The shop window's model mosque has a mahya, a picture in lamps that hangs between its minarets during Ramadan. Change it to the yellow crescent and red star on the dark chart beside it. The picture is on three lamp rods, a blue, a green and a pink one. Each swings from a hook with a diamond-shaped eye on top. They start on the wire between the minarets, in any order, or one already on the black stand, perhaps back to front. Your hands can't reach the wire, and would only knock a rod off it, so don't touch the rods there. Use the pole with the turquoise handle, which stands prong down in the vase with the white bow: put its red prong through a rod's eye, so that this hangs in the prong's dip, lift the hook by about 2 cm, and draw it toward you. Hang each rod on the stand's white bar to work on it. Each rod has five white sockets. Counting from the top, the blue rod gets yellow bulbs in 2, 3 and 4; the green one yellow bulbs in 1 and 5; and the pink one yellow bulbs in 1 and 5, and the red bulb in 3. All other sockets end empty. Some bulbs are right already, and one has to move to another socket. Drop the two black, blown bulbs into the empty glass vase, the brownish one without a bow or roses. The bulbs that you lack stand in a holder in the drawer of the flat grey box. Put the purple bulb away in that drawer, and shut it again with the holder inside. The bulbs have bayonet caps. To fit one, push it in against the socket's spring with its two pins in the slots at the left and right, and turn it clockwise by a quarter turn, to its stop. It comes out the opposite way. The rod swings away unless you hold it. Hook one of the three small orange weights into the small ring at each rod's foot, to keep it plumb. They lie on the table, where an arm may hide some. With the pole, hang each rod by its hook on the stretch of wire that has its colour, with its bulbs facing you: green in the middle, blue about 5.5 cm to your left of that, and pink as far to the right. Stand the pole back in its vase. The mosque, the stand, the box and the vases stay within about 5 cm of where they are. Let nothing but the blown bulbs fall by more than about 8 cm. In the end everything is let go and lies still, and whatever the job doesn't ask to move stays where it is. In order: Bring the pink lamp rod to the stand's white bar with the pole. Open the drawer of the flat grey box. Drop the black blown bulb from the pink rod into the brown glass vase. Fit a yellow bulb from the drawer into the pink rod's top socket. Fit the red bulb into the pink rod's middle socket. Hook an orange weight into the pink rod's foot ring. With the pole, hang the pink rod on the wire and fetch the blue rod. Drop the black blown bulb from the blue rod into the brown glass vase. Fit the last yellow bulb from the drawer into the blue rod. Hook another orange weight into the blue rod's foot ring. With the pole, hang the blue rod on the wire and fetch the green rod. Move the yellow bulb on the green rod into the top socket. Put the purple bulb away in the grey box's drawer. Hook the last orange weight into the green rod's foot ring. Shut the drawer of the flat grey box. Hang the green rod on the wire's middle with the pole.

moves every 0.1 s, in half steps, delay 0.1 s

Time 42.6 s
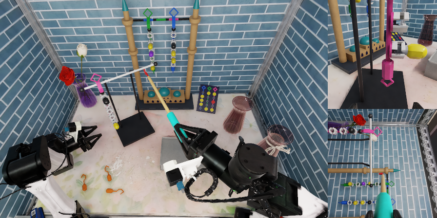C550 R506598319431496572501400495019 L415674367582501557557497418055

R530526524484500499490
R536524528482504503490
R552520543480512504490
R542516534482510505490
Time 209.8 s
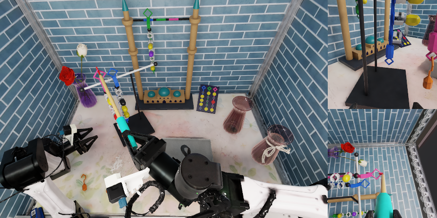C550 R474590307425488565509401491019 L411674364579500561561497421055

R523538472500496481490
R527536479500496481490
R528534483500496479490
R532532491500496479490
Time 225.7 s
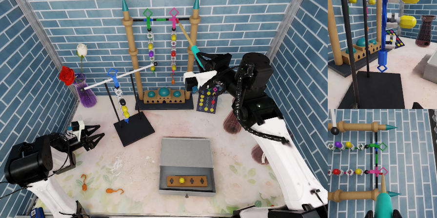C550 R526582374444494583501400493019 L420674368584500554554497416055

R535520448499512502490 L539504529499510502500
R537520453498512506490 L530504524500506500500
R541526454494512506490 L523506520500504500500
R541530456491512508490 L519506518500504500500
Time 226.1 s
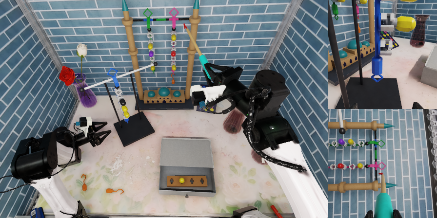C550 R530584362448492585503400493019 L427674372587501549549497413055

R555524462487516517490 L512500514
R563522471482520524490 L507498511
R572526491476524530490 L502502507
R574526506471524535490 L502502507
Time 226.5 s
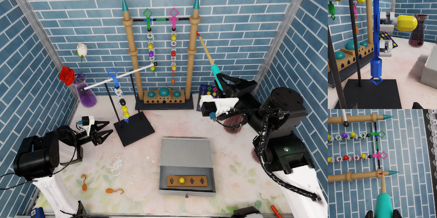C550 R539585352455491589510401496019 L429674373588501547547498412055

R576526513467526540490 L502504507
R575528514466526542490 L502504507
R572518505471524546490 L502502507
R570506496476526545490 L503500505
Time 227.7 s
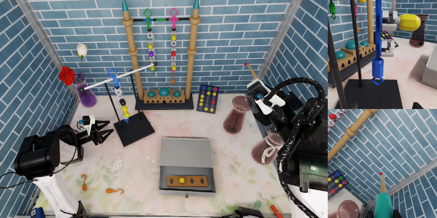C550 R571592346497506600569428507019 L429674374588501548548497412055

R554504473494528548490
R552504472494528548490
R551506470496530549490
R551506470496530547490
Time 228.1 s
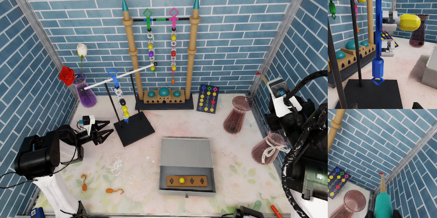C550 R580593341510510599584446497019 L429674374588501548548497412055

R548506466498530548490
R548506466500530548490
R544506465502530547490
R540508464502530547490
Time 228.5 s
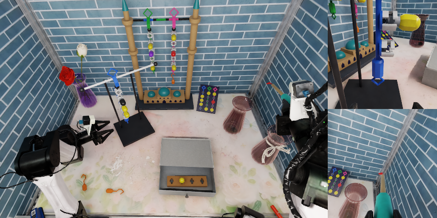C550 R587595335524514596592466482019 L429674374588501548548497412055

R537512461502532547490
R538512459503534545490
R538524457497534543490
R536532459492534539490
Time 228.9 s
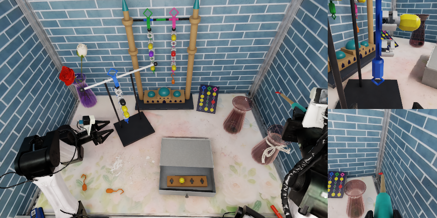C550 R592596327536518591593486466019 L429674374588501548548497412055

R526530468491526531490
R517526472484522526490
R514522473480520523490
R516520476479520521490
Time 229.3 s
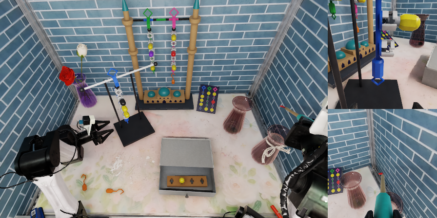C550 R594600321545528585589498454019 L429674374588501548548497412055

R517524486481514515490
R516528495473512519490
R513522498467510519490
R515510507472508517490
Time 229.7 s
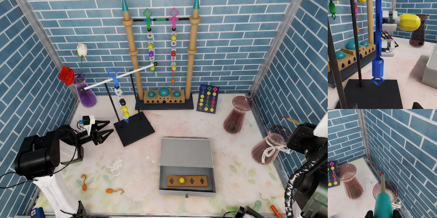C550 R595601317548538579585501448019 L429674374588501548548497412055

R515512511477506514490
R516514509480506511490
R515504513485504508490
R512500514488502505490
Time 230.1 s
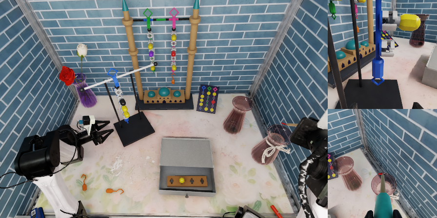C550 R596600318548548574584501445019 L429674374588501548548497412055

R511504512491502503490
R510508509493500502490
R508506509
R508502509
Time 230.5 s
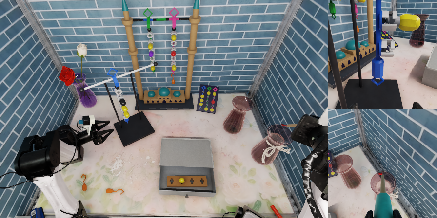C550 R597600319547551572583500445019 L429674374588501548548497412055

R505502510
R508502509
R506502508
R503502503
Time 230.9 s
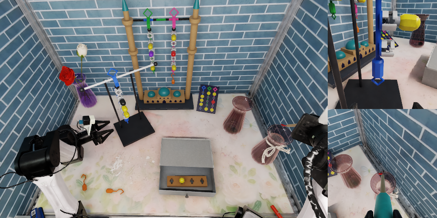C550 R597601320547552571583500445019 L429674374588501548548497412055

hold
R498496499
hold
hold
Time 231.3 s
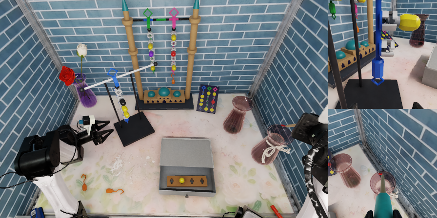C550 R598601320547552571584500445019 L429674374588501548548497412055

hold
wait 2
R505520506493500504490 L518504522500498500500
R511542512486500510490 L537506545498494499500
R517558520481500513490 L552506556500494500500
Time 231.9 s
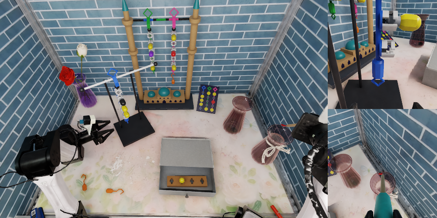C550 R598601320547553571584500445019 L431675375588501547547498412055

R523572528476502516490 L555506554499494502500
R522576536476500516490 L543504544501494502500
R524570537479500514490 L536504538501494502500
R526566537481500513490 L530504532501494502500
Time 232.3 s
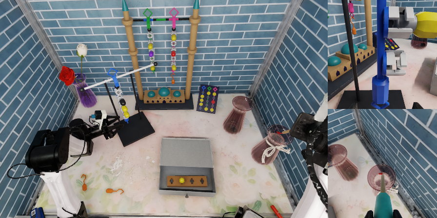C550 R601610324543563564583500445019 L441675382589501546546499411055

R526558539486500510490 L527504529502494501500
R527552542489500507490 L527500523504496501500
R528550544491500508490 L530498519504498501500
R527548542494500505490 L519496514
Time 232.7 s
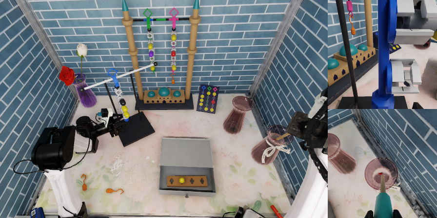C550 R605619329539571558583500445019 L446676386589502546546499411055

R522550536494500505490 L507494511
R517550528 L496498507502498501491
R513548525 L494498506502498501491
R512550522 L494498505502498501482
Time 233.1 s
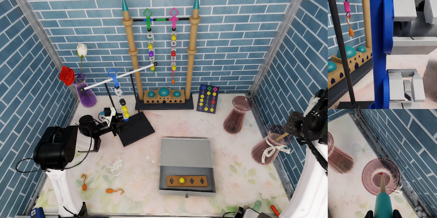C550 R608627334537575555583500445019 L449676387589502546546500411049

R511546520500500500490 L494496505502498501482
R509540519 L495498503502498501482
R507536519504500499490 L497496503502498501482
R502544513501500502490 L498498501502498501483
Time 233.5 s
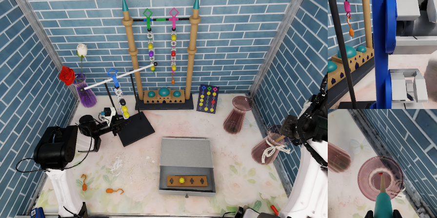C550 R610636336536577553583500445019 L449676387589502546546501411023

R498550508497500503490 L499498502502500501486
R497534503 L500498500502500501491
R497516503 L500498500500500500491
R497502503504500499531 L500498500500500500491
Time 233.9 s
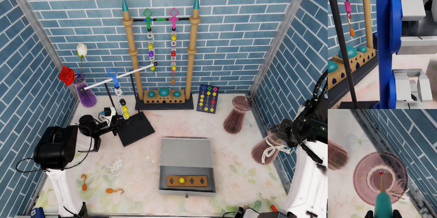C550 R610643337534579551583500445019 L449676387589502546546501411019

R496500501504500499531
R494504500502500501525
R494506498
R494508498
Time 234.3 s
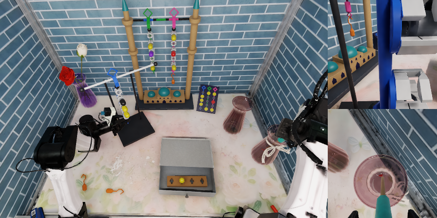C550 R610642338535577553583500445049 L449676387589502546546501411019

R497508497
R483494474494500505500
R469478451489502507500
R469476451489502507500
